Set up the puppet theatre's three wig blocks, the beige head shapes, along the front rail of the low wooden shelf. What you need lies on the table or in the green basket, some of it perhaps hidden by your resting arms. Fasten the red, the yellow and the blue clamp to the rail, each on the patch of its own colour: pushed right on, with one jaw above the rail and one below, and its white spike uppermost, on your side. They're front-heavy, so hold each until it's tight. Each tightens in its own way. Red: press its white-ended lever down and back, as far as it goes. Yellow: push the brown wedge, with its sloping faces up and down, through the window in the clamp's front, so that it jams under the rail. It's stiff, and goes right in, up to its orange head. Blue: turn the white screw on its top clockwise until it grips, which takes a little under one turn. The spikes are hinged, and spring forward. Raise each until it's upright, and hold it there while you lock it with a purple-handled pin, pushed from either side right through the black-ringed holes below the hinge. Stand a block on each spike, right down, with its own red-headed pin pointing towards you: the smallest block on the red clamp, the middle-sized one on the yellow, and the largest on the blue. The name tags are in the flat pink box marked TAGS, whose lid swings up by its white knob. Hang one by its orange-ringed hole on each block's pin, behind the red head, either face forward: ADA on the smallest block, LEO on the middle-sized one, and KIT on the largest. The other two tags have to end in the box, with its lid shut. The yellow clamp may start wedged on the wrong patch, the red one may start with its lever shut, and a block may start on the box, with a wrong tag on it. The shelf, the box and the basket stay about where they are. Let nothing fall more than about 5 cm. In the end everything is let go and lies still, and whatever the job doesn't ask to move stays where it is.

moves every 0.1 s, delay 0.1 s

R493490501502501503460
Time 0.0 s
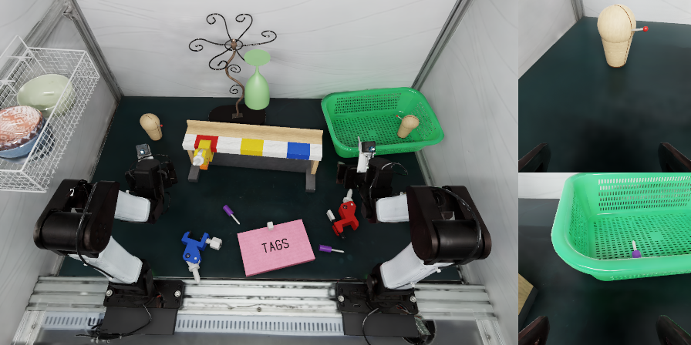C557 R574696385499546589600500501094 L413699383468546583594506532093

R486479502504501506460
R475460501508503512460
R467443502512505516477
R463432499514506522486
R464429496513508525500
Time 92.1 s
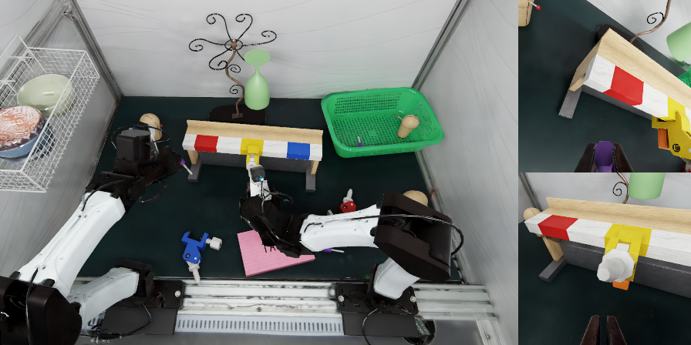C557 R493678355472533590596506528008 L444667369526562574584448514015

R504481500509499501500 L521508507497491482490
R507464499517499502500 L535513517496481464490
R506466504516500502500 L545520520493476454490
R503468509512501504500 L542524519491473451490
R499476514508502504500 L540517516491473452490
R498485516505502503500 L540513513492473452490
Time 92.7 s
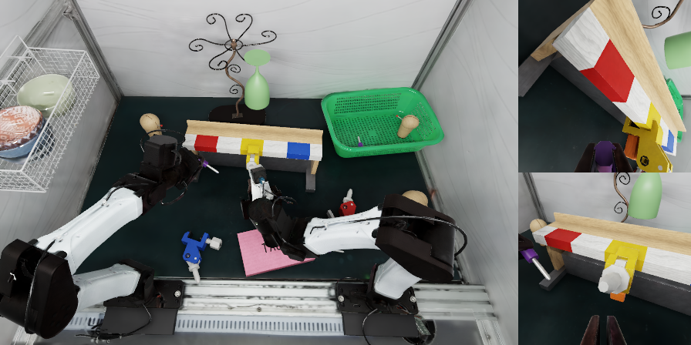C557 R494674355470523592595501531008 L460676372537558572555423534015

R496489518503502503500 L537508509493477459490
R493493518502500503500 L532505506494481467490
R493493512502499503500 L517499505497486478490
R494492507502499503500 L505498505499490487490
R494491503502499503500 L496500503500493493490
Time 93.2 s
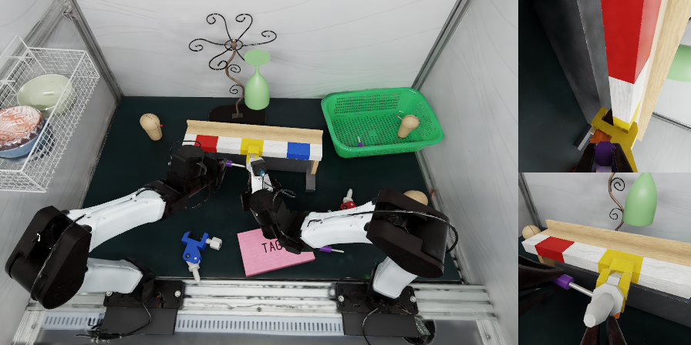C557 R494673361472521594596500529008 L475679374544550575513414550015

R495491502502499503500 L495504501500495497490
R495492502501499503500 L495507500499496500490
R496492502 L495508499499497501490
R495493502 L496507499
R496493502 L497506498
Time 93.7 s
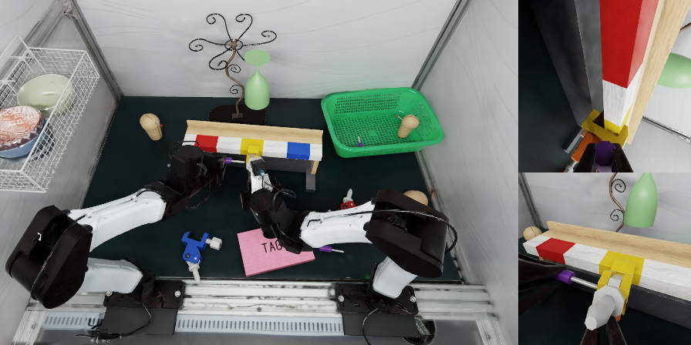C557 R494672361471520594596500529008 L474678375542547577506414550015

R497494501 L499503499
R499495501
R499496500
R499496500
R500496500
R500496500
R500496500
R500497500
R500497500
R500497500
R500497500
R500497500
R500497500
R499497500
R500497500
R500497500
R500498500
R498498498 L503500499
R496499496501499500500 L506500499501502499490
R498493498501499502500 L505500499
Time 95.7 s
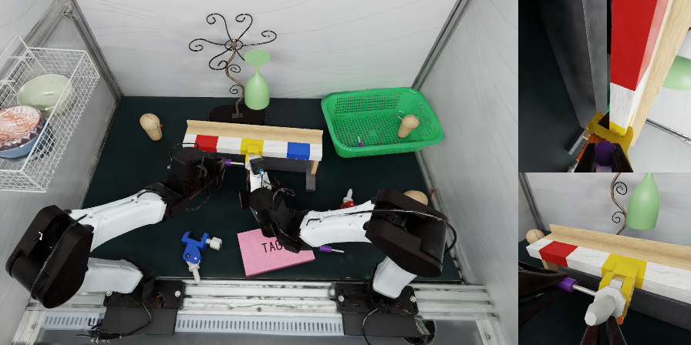C557 R493671361470520593595502530008 L474680374542548577507414550015

R501487502502500503500 L502499500
R501482503502501505500
R502479504503501505500
R501484503502501504500
R502488505502501503500
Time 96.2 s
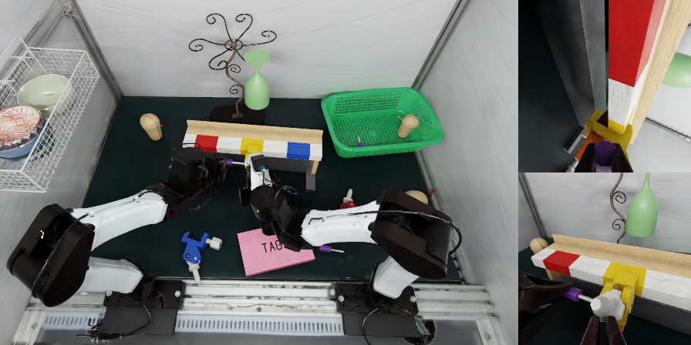C557 R493667362470516594595505530008 L475679374543547577506413550015

R503492506501502501500
R503497508
R504501509500503499500
R504504508499503498500
R504506508499503497500
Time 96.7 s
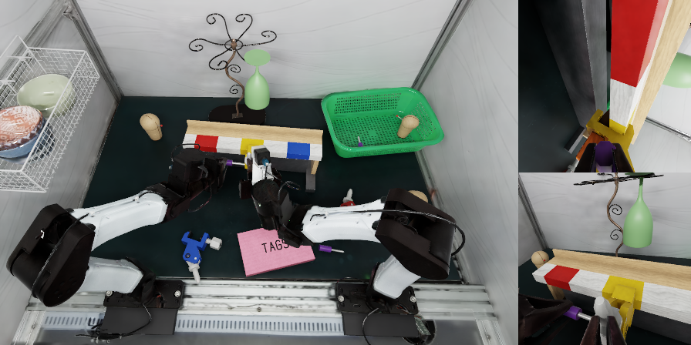C557 R493662364471512595596509528008 L475680374543547577506413550015

R504508509499503497500
R504511508498503496500
R503514506498502495500
R503516504498502494500
R503518503497502494500
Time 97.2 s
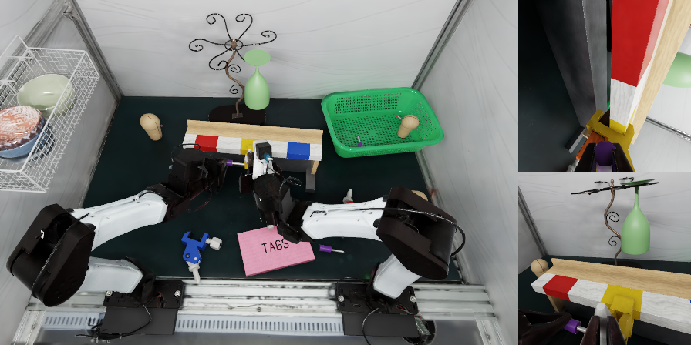C557 R493659366472510596596512527008 L475680374543547577506413550015

R503518503497502494500
R503518503497501494500
R503518502497501494500
R503518501497501494500
R503518501497501494500
R503518500497501493500
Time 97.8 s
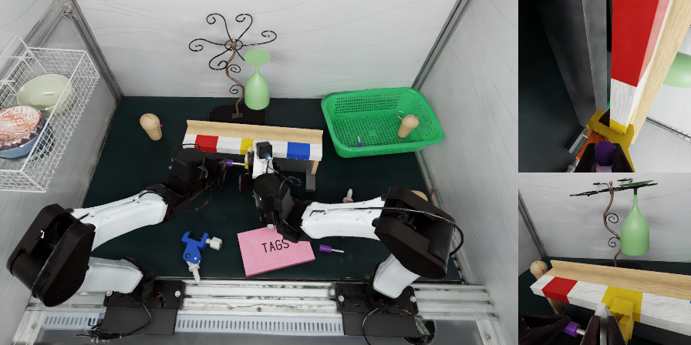C557 R494659367473510596596512526008 L475680374543547577506413550015

R503517500497500493500
R503514499497500494500
R503508499498500496500
R503504499
R502502499
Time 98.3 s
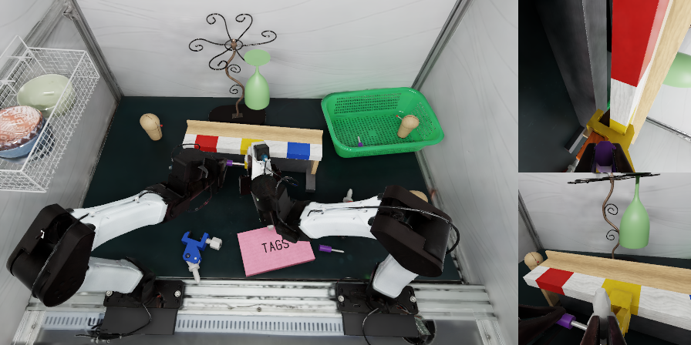C557 R494663367474514595596508525008 L475680374543547577506413550015

R502501499
R502501500
hold
hold
R501498500
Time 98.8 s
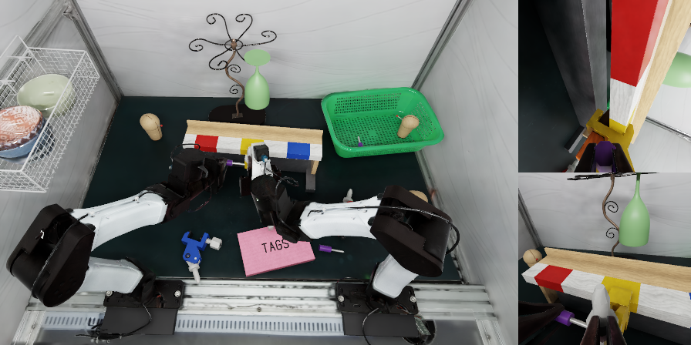C557 R494664367474515595596507526008 L475680374543547577506413550015

R501498500
R501499499 L497500501500499500490
R500499497 L494501501
R500498497 L494501501
R500498496501500501500 L498500500
R500498496 L501499501
R500498496 L501499502
R500497498 L501499502
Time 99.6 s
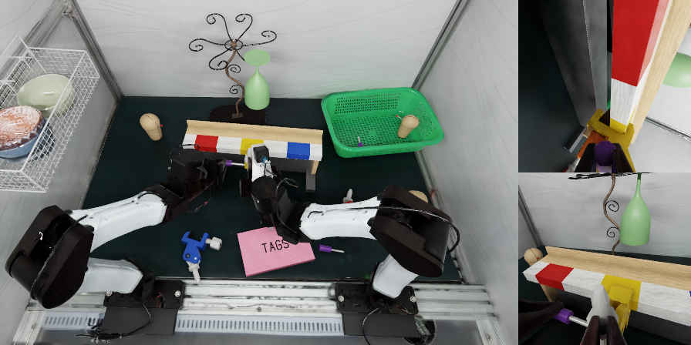C557 R494664366473515595596507526008 L475680374543547577506413550015

R500496498 L500499502
R500496499 L500499502
R500496499 L500499502
R500496499 L500499502
R500496499 L500499502
R501496500 L500499502
R501495500 L500499502
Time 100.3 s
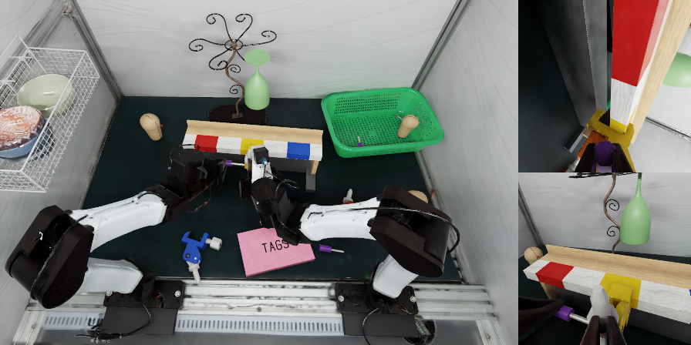C557 R494665366473515595596506526008 L475680374543547577506413550015

R500495500 L500499502
R500495500 L500499502
R501495501
R500495501
R500496501 L500502500
R500496501 L500503500
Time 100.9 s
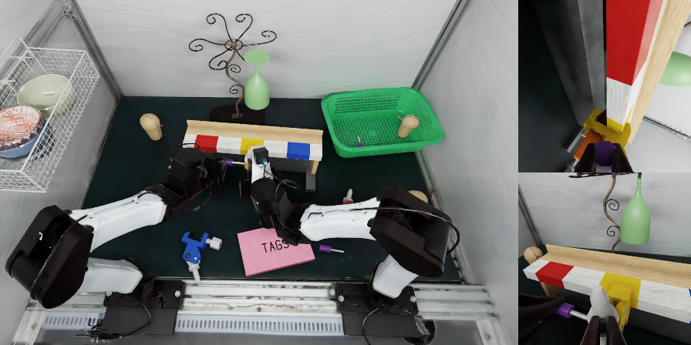C557 R494665366473515595596506526008 L475679374543547577506413549015

R500495500 L500502500
R500496500
R500496500
R500496500
R500496500
R500496500
R499497500
R499497500
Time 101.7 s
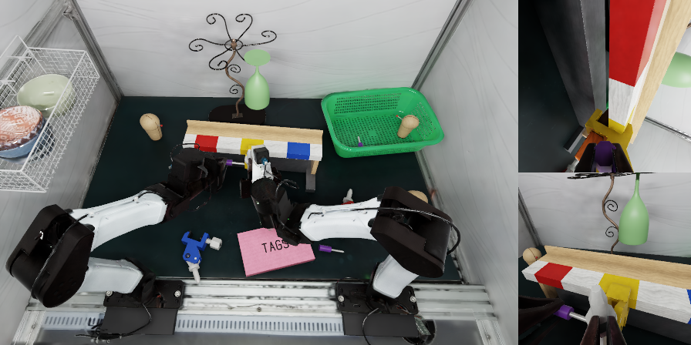C557 R494664366474514595597506525008 L475679374543547577506413550015

R499498500
R498498500
R498498500 L496500501
R498499500 L493500501500498500490
L497500500
L500500500500500500490
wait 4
L500500501
L500500502
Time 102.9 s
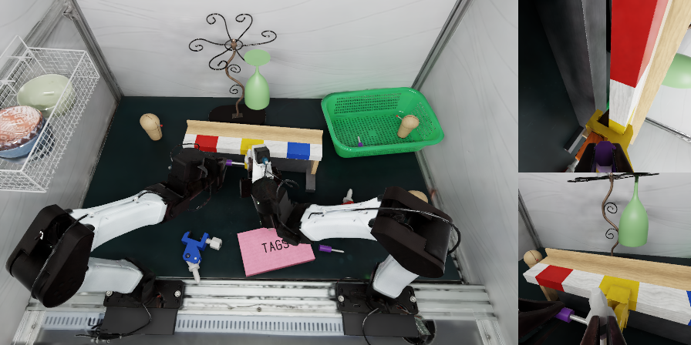C557 R494664366474513596596507525008 L475679374543547577506414550015

L503500501
L506499501
L506499500
L507499501
L508499500
L508499500
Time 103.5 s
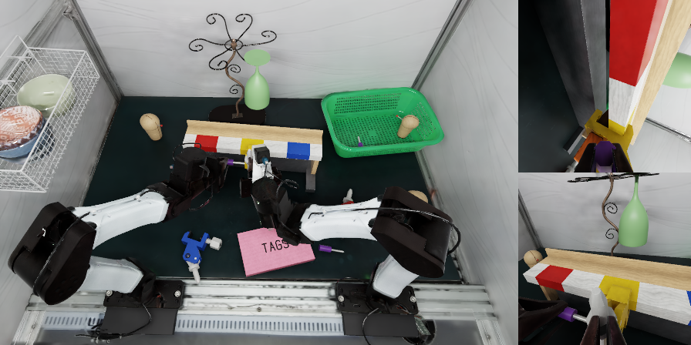C557 R494664366474513596596508525008 L476679375542548577506414550015

L500500500
hold
L500500499
L502500498
L499500498500500500490
L497500498
L495500498
L493500498500499500490
L495500497
L498499496500500500490
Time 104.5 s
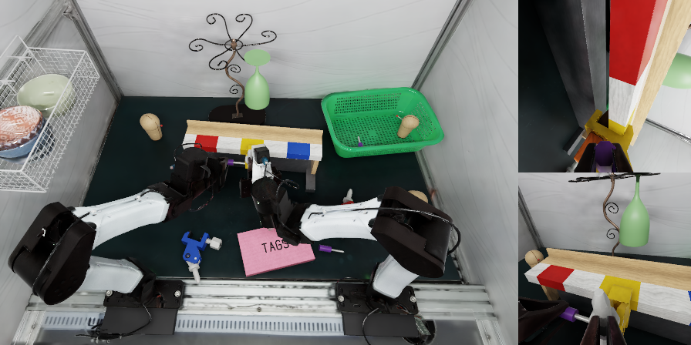C557 R494664366473513595596508526008 L476679374541548577506414550015

L498499496
L498499496
L498499496
L498499496
L498499496
L498500496
L499502497
L499502498
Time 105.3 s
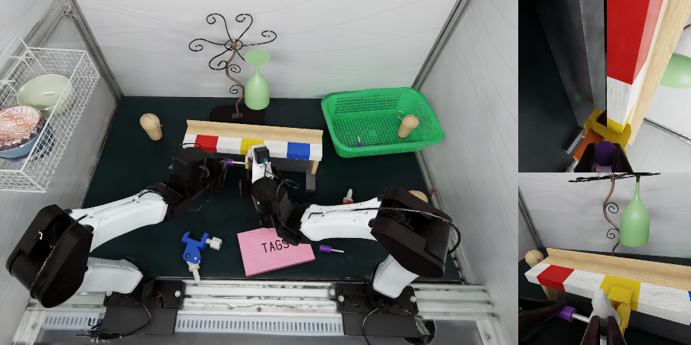C557 R494664366473513595596508526008 L475679374541548578506414550015

L499502499
hold
hold
hold
hold
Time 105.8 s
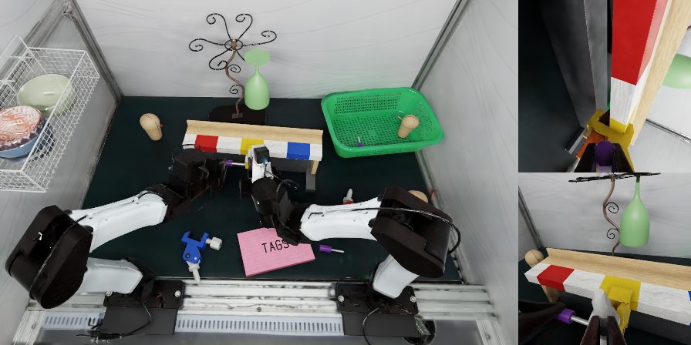C557 R494664366473514595596508526008 L475679373541548577506414550015

hold
L498499500
L496499500501499500490
L497499501
L498499504
L499498505
L499498505
L499498505
L499498505
L499498505
L499498504
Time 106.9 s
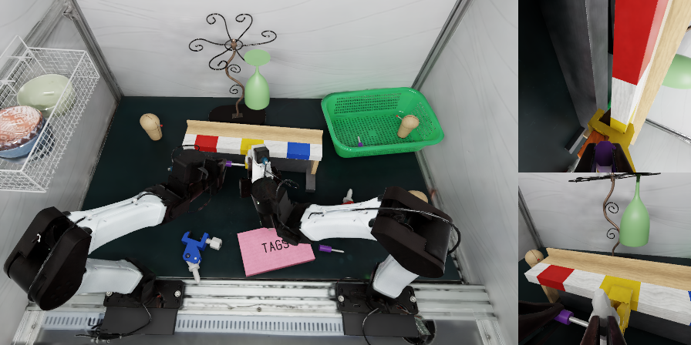C557 R494664366473514595596508526008 L474679373541548578506414550015

L500498504
L501498503
L501498503
L501496502
L501497502
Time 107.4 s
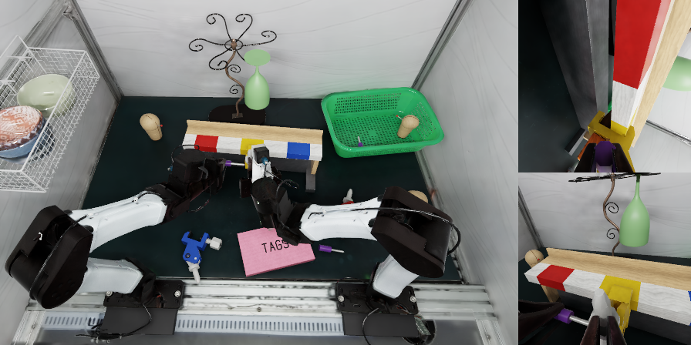C557 R494664366473514595596508526008 L474680374541548578506414550015

L500498501
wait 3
L500501500
L500502501
L503502500
L506502500
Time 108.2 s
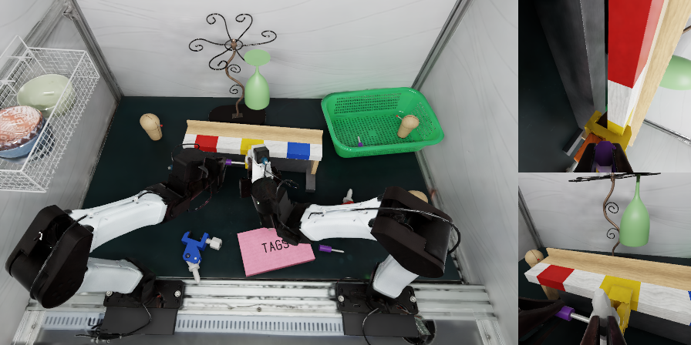C557 R494664366473514595596507526008 L474679374541547578506413550015

L507501499
L509499499
L511498498
L511499498
L512499497499501498490
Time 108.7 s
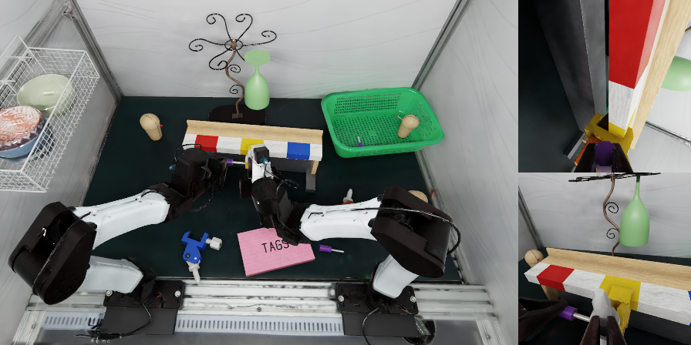C557 R494664366473514595596507526008 L475680375539548579507413549015

L515498495499502497490
L516497494499503497490
L519497493499504496490
L522497493498505496490
L523498493498505496490
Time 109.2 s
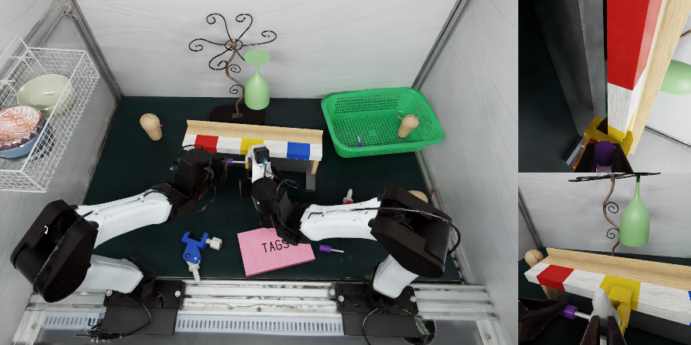C557 R494664366473514595596507526008 L475680375535548581506413549015

L525497491498506495490
L500500500500500500490
L500500500500500500490
hold
L504500498
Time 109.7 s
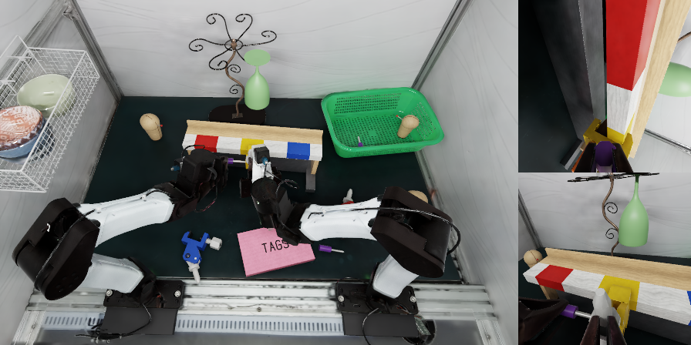C557 R494664366474514596596507525008 L475680376532548582506413549015

L502500497500504498490
L500499495500506496490
L500499494499507495490
L500500490499508494490
L502501489499507496490
L502502490499505497490
L502503492499504498490
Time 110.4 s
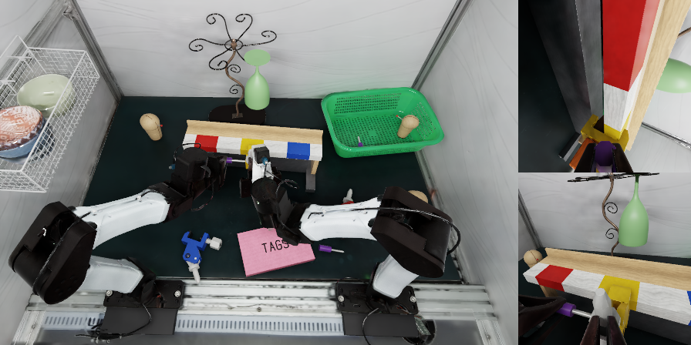C557 R494664366474514596596507525008 L475679375539546580505413548015

L501503493499503499490
L500503493
L500503493
L500503495
L500502497
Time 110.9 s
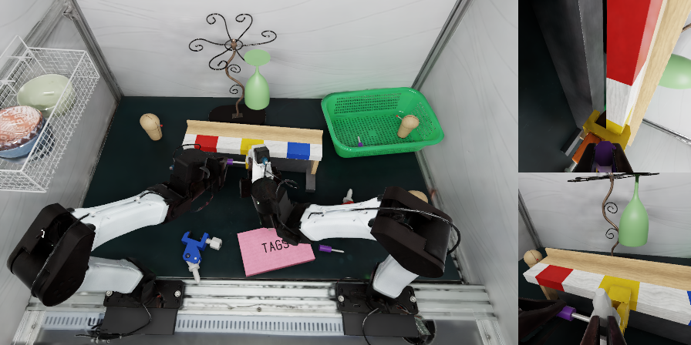C557 R494664366474514596596507525008 L475679374541546579505413549015

L500501498
hold
hold
hold
hold
